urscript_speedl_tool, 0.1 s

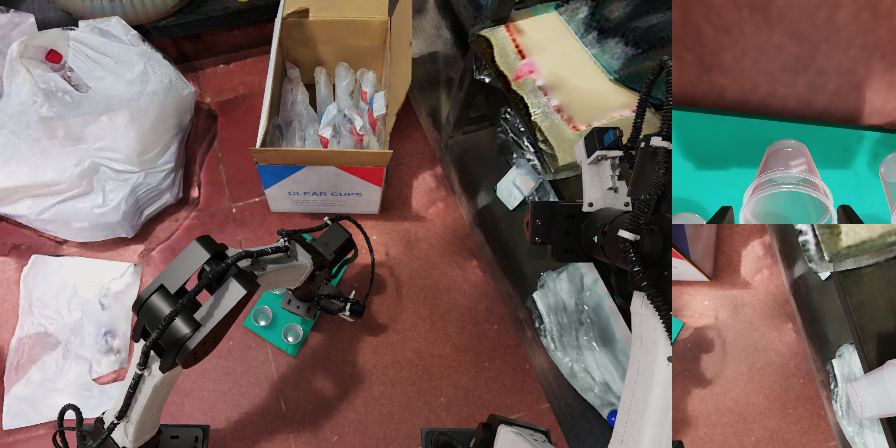R 291 588 251, 1 87 50, 100 -1 0, 94. L -57 999 261, -1 100 0, -37 -1 -93, 47. Camera 1055, 0 92 39, 100 0 0

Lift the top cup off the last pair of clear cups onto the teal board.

speedl(in_tool([0.000, 0.000, 0.000, 0.00, 0.00, 0.00]), a=5) # right
rq_move(0) # right
speedl(in_tool([0.021, 0.008, 0.000, 0.00, 0.00, 0.00]), a=5) # left
rq_move(142) # left
